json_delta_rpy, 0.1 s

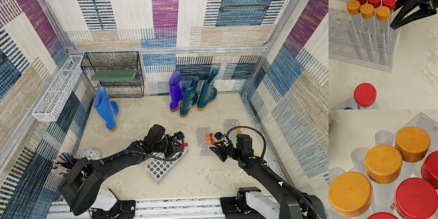R 268 -212 88, 60 53 -60, 68 -73 4, 30. L 240 -25 153, 19 -83 -52, -98 -22 1, 20. Camera -107 58 887, 63 -1 -78, -3 -100 -1

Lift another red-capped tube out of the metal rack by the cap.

{"right": {"position": {"x": -2.6, "y": -1.4, "z": 0.6}, "rotation": {"roll": 0.1, "pitch": 0.2, "yaw": 0.1}}, "left": {"position": {"x": 0.1, "y": -0.5, "z": 11.4}, "grip": 0.17}}
